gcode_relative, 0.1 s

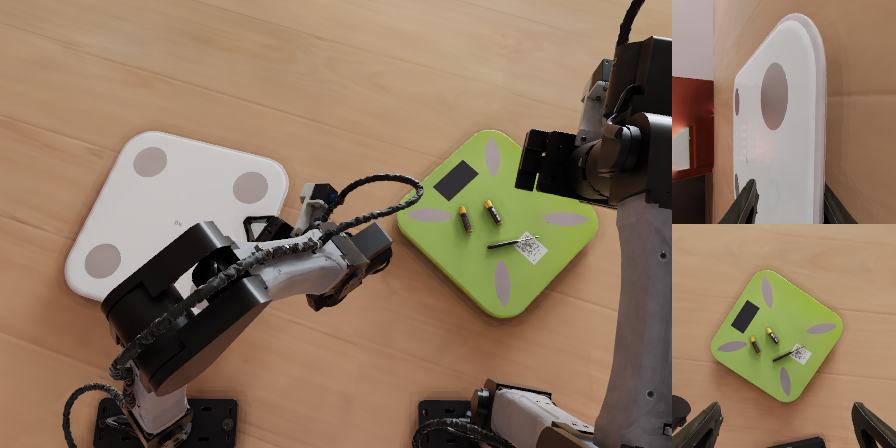R 273 -280 268, 39 -9 -92, -22 -98 0, 92. L 284 110 50, 61 63 -49, -13 -52 -84, 42. Camera -13 -12 849, 36 0 -93, 1 -100 0

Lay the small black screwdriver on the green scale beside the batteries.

T1 G91 G1 X-0.7 Y-1.0 Z4.9 A-0.3 B-0.4 C1.5 S93.1
T2 G91 G1 X-0.4 Y-0.2 Z-1.2 A0.2 B0.6 C-0.1 S50.4
